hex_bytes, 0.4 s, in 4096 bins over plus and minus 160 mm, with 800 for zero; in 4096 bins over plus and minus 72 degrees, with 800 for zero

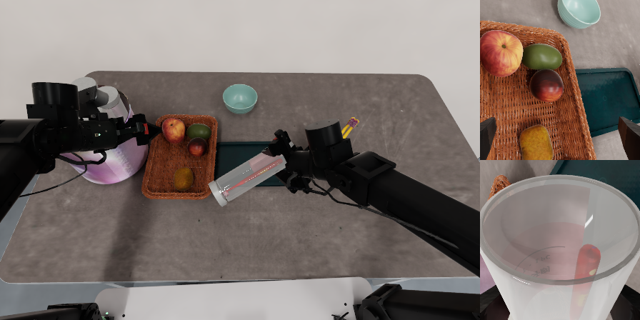R 89 538 329, -56 68 47, 48 73 -49, 61. L -211 473 363, 49 65 58, 86 -48 -20, 87. Camera 700, 2 85 53, 100 -2 0

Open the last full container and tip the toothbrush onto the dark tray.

9DF75E8A7813736B90C687D0A7F9465C26B67A0000
